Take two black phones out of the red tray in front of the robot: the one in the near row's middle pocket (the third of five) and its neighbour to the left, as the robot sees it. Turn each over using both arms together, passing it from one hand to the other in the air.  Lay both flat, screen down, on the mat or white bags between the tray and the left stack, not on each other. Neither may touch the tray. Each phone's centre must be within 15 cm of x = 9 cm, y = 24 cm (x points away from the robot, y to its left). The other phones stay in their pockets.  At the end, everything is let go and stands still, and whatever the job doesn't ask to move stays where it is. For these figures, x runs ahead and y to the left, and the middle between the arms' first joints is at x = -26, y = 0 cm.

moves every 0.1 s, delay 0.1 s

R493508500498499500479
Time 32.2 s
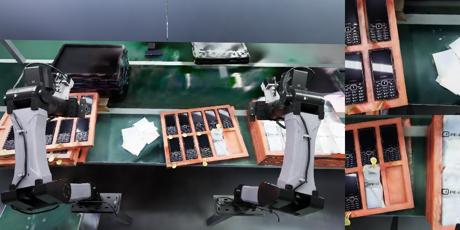C556 R586651354502588548600498500092 L407651357499587549600501501092

R487515501495499500479
R477525502493498500488
R474528503492499499500
R476529504492500498500
R478528506492502498500
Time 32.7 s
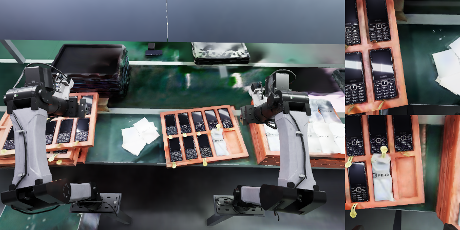C556 R577659353498592539600499507072 L407651357499587549600501501092

R478529508492502498500
R476533508491502498500
R483524506494502498500
R483524506494503498500
R481525506494502498500
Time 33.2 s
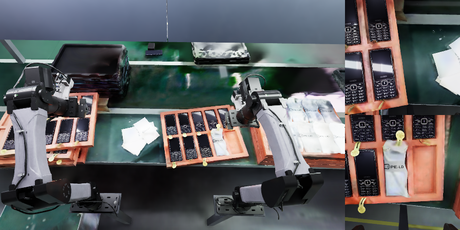C556 R567671354498596526599499510072 L407651357499587549600501501092

R475532506492501498500
R482526505493501498500
R482525505493502498500
R480526505493501498500
R474532504491500498500
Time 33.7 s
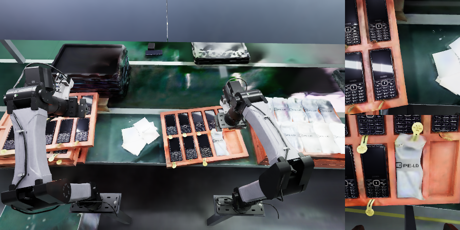C556 R558681355498599516599500512072 L407651357499587549600501501092

R480527502492500498500
R483524502493501498500
R484520502494501499500
R483521501494501499500
R484520500494500499500
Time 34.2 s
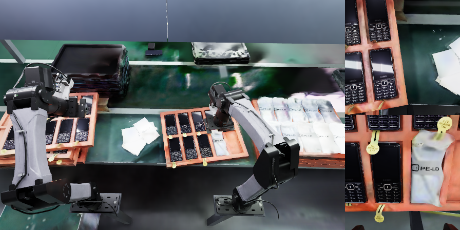C556 R550690356500600507599499514072 L407651357499587549600501501092

R487517499495501499500
R490513498495501500500
R492512497495501500500
R492511497495500500500
R491511496495500500500
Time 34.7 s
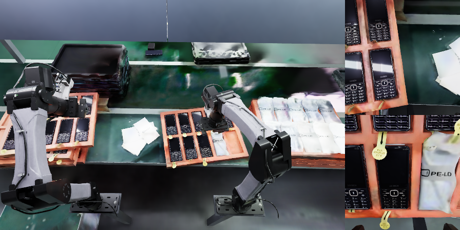C556 R546695357501600503599499514072 L407651357499587549600501501092

R491511496495500500500
R491510496495500500500
R492509496495500500500
R493507496496500500500
R494504496497500501500
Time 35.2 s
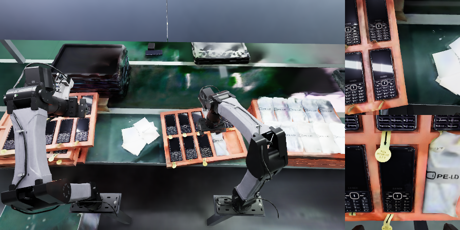C556 R544698357502600501599498515072 L407651357499587549600501501092

R495502497
R496502496497501501500
R496502496497501501500
R496502496497501501500
R497502496
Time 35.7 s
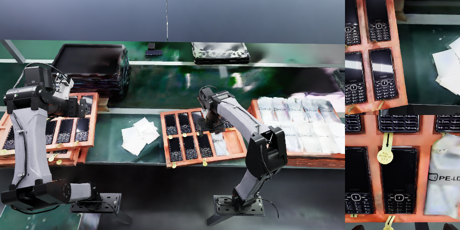C556 R543698357501600501599499515072 L407651357499587549600501501092

R498501497
R499500497
R500499498
R500499498
R501499498
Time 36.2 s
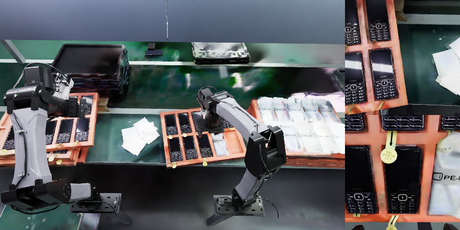C556 R542699357500600499599500515072 L407651357499587549600501501092

R501499498
R501499498
R501499499
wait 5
R501507499499500499500
R501514498499500498500
R501527497
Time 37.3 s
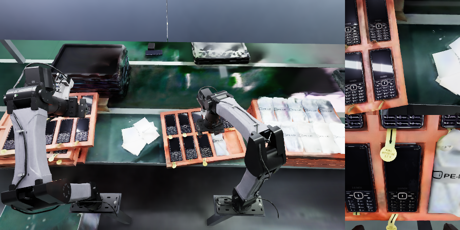C556 R543699357501600498599500515072 L407651357499587549600501501092

R501539496
R500545500
R498541506
R496529510505500501500
R496523511506500502500
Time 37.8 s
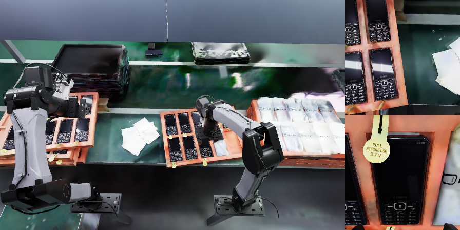C556 R543712353503600493599498515072 L407651357499587549600501501092

R497521510505500501500
R499518507504500501500
R499517505503500500500
R500516504503500501500
R500514504503500500500
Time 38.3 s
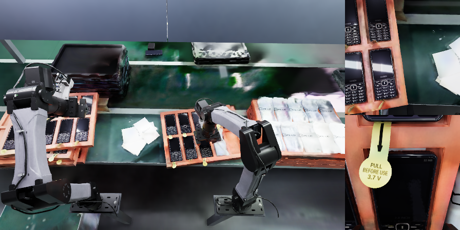C556 R543717354502600495599499515072 L407651357499587549600501501092

R500515503
R500515504
R500516503
R501516502
R501516502
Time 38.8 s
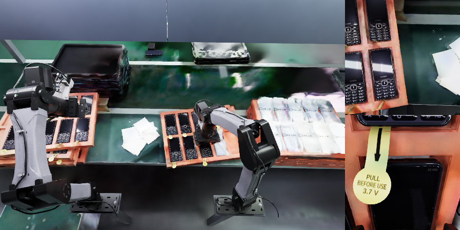C556 R543720355502600495599499515072 L407651357499587549600501501092

R501512503
R500510503
R501509503
R501509503
R501509502
R501509502
R501509501
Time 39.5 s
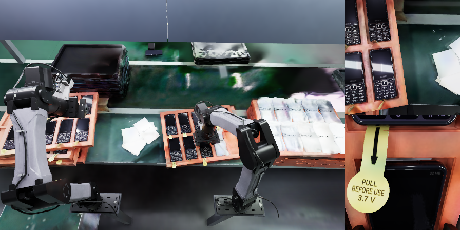C556 R543721355502600495599499515071 L407651357499587549600501501092

R501508502
R501508501
R501508501
R501508501
R501508501
R501508501
R501508501502500500467
R501508501502500500467
R502507501501500499481
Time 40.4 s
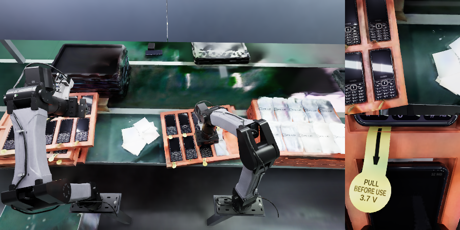C556 R542721355501600495599499515056 L407651357499587549600501501092

R502507501501500499484
R502507501501500499484
R502507501501500499484
R502507501
R502507501
R502507501
R502507501
R502507501
R502507501
R502507501
R502507501
R502507501
R502507501
R502507501
R502507501
R502507501
R502501501502500500490
R501495501503500501490
R501492501502500500490
R501490501501500500490
R501488501499500500490
R501485502497500500490
R501484500495500500490
R502485496493500499490
R504488486493500499490
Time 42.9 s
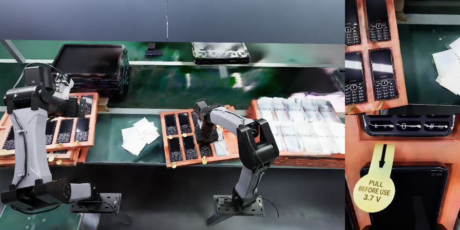C556 R542719356501600495599499515055 L407651357499587549600501501092

R505488481494500499490
R506486476495500500490
R506484472497500500490
R505473470498501502490 L509504501499501494500
R503464470498501503490 L518508501499501488500
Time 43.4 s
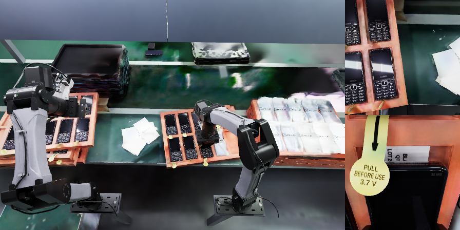C556 R543718352503600491599499515055 L407651357499587549600501501092

R495455481499502509490 L529513502498502480500
R487451490499504515490 L536515503498502474500
R488460494498503514490 L530507504500502479500
R482462500500504518490 L533505505502502478500
R479464501499505522490 L536504506502502476500
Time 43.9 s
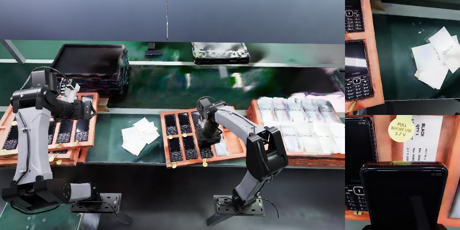C556 R539708349492599491599509514055 L414657356516588544598482501092

R473464504500506526490 L542508505501503472500
R467463508502506529490 L545505505502503470500
R463464510503506530490 L546502505503503469500
R461464514505507532490 L547500505504503468500
R459463519507507533490 L546498505504503468500
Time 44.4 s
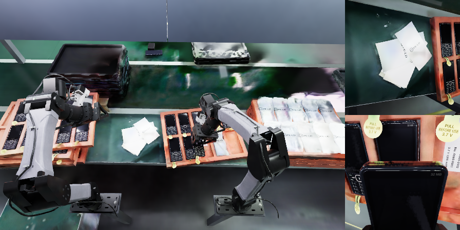C556 R530703349468594487594533507055 L427665357542581540588453501092

R459462520508507534490 L546498506504503468500
R459463519507507534490 L546496506504503468500
R460464517506507534490 L546496506504503468500
R460462518507507534490 L545494506504503467500
R460459520508507535490 L543492507505503467500
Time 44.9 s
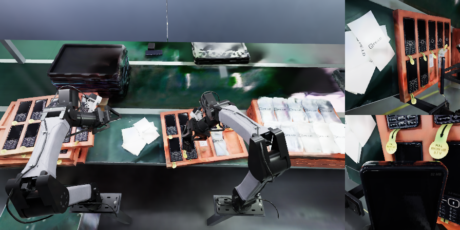C556 R517699353439579492579561498055 L442672358568564537568426503092

R459456520509506536490 L542490508505503467500
R458454521510505536490 L542489508505503467500
R458451521510504536490 L542487508506504467500
R456448520511504537490 L541484508506504467500
R456446519512503537490 L540481509508504468500
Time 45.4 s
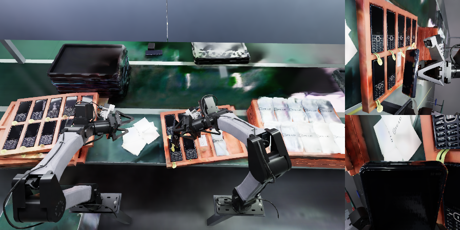C556 R505696359418557502556582489055 L457681358586538535538408508092

R459447518512503536490 L538478509508504469500
R469450516512501529490 L529479508508504475500
R473454515512501527490 L527479506508503479500
R477458513511501524490 L524476505509503483500
R478461510511500522490 L521474506510502486500
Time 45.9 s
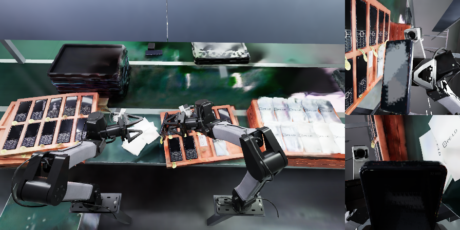C556 R494689364405530511529595488055 L468684361593514533511401510092

R481463508511499520490 L515478506509500489500
R485463507511500518490 L512484505507499493500
R489465505511500516490 L510487504505498495500
R490468503511500514490 L509490505505498497500
R491470504511500513490 L509493506503498498500
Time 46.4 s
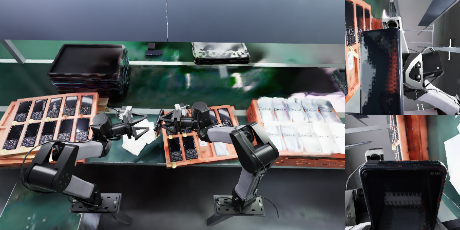C556 R488686366402515513514598489055 L475679361595503531502400504092

R492472504510501512490 L509494508503498498500
R493474504510501511490 L508492508503498498500
R496475503510501509490 L506491508504498498500
R498476503510501508490 L504489507505498498500
R500477503510502507490 L503488507505499498500
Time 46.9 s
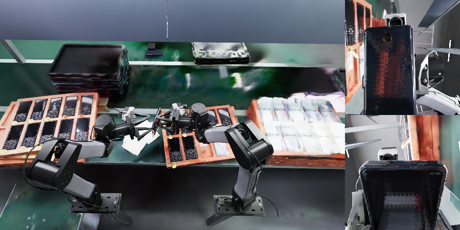C556 R485683367401508512506599490055 L477681362595503532501400506092

R500479503509501506490 L503488506505499499500
R500480502509501505490 L503489506505499499500
R500481502509501505490 L502489506505499499500
R500483502508501504490 L502490505504499499500
R500485502507501504490 L501494503503500499500
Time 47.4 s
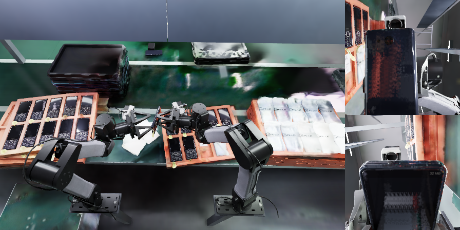C556 R485682367401505513504600492055 L477679363594502533501400504092

R500488502505501503490 L501496502
R500491501504501502490
R500495501
R500497501
R500498500
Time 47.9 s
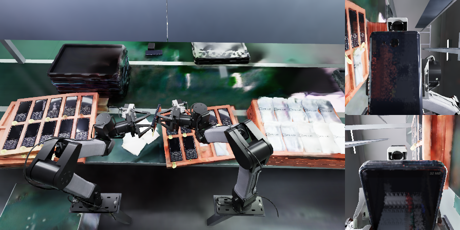C556 R485679367401501514501600497055 L478677364594501533500400501092

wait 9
L506503499
L512504497
L516505496500500500494
L514504498501498500494
L507502501501497500490
L502501503501497500493
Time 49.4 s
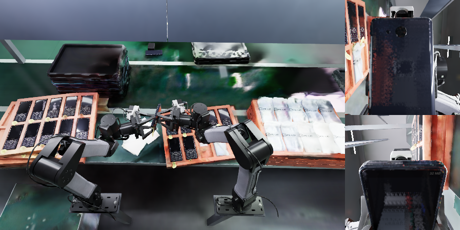C556 R485679367401501514501600498055 L483679362595501530501400502086

L499500503501497500500
L499501502
L499501502
hold
L500501501500499500492
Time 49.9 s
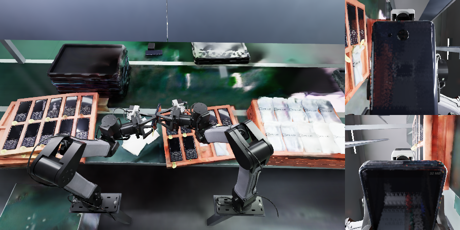C556 R485678367401501514501600498055 L483679362595501532500400501081

L500501500500499500492
hold
hold
L499502499
L499502499
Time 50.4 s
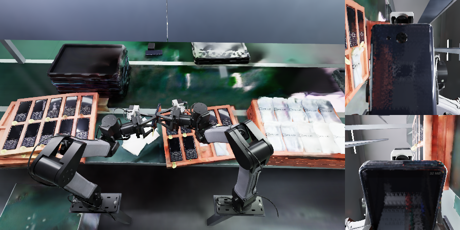C556 R485678367401501514501600498055 L483679363594500533500400501073

L500502499500500500465
L500502499499500500465
L499502499499500500482
L499503499499500501484
L500503499499500501484
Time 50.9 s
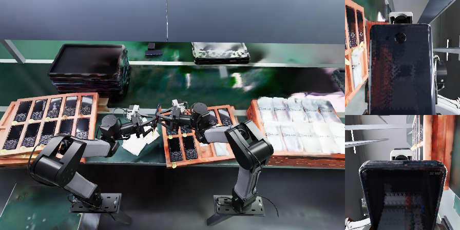C556 R485678367401501514501600498055 L483679363594500533500400501056

L500502499499500501484
R500500500499500500519 L499502499
R500500500499500500519 L499502499
R500500500499500500515 L500502499
hold
R500502500 L500497500
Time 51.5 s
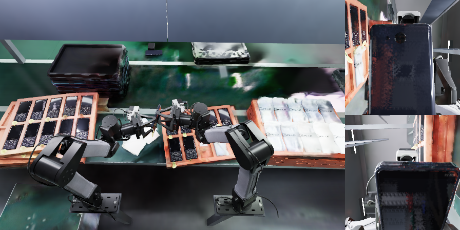C556 R485678367401501514501600499072 L483680362594501533501400503056

L500497500
R509502499499501499500 L495501504498497504490
R519502497499503500500 L489505508495493508490
R527504494500502494500 L483509512491488512490
R532507493500501488500 L480512516489485515490
R529513494500499481500 L476513520489483517490
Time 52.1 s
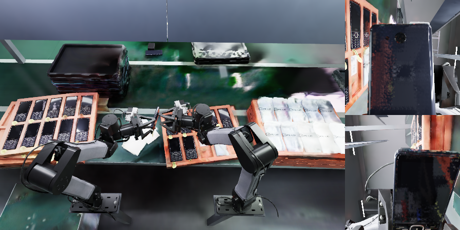C556 R488677366401503516503600498072 L481683362592511538508401509056

R525523490498496475500 L475513523488482518490
R520532487495493472500 L474514522488482518490
R520533487495492470500 L473515521487482518490
R522533486494492470500 L472515520487482518490
R524534485494493469500 L471512520488482519490
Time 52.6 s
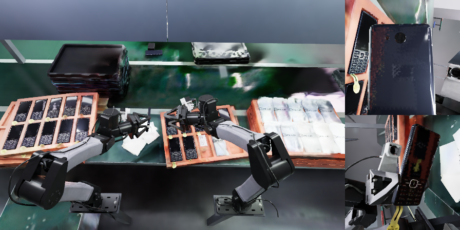C556 R495679365405529514529596502072 L473690369577538551526408529056

R527533485494495469500 L471510519488482518490
R528532485495495469500 L471509519489482518490
R528532484495495469500 L471511518488482518490
R527531484495495469500 L471514518487482519490
R527532484494495469500 L471518518485482519490
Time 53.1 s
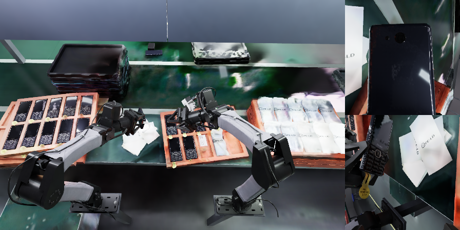C556 R502683362419558510559581504072 L464693374555561558537421549056

R526533484493494468500 L471520516485481519490
R525535484492494468500 L470520515485481518490
R526537484491494467500 L471519514485480518490
R527536483491495467500 L472517514485479518490
R527534483492495467500 L472517514485479518490
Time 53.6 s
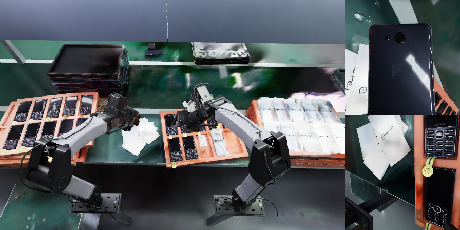C556 R509688359443582507582557508072 L454700381527580554542440568056

R528532483492495467500 L471517512485479518490
R529531484492495467500 L470518510484479518490
R530535486492496467500 L469518509484478519490
R531539486492497467500 L468518508484478519490
R529545487492498471500 L467519506484478520490
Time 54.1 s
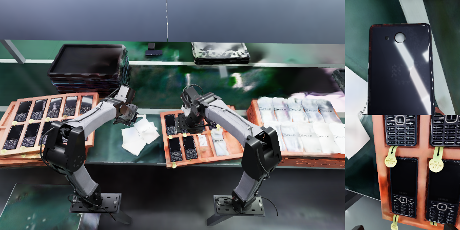C556 R514695356472596504595527513072 L446705387499590543537461584056

R526548489493498476500 L466519504484478520490
R524551491494500481500 L465522502483477521490
R523555491493500483500 L465524500483477521490
R517551494494500486500 L465529497483478521490
R512543498496500489500 L466530493483479521490
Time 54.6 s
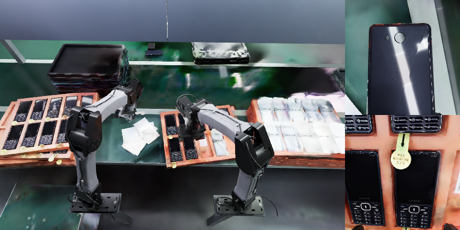C556 R521708354494600500599506514072 L441712394474593526525480595056

R509535497497500491500 L468525490485482518490
R509527496497500493500 L472521489488485516490
R508522495496500494500 L474516488490487514490
R509520494495501494500 L476513489491489513490
R509519493494501494500 L479513489492491511490
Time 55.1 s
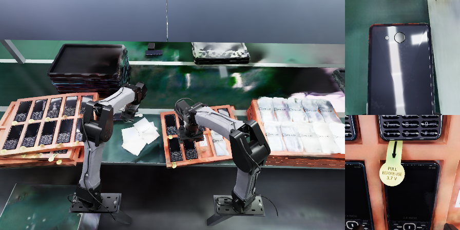C556 R522713355497600502599503515072 L436721396459590511513493599056

R509519492494501494500 L481513488492492509490
R509519492494501494500 L482512487493493508490
R508516492495501494500 L483512489494494507490
R506510495497501496500 L484512489494495507490
R504503497 L484514489494495507490
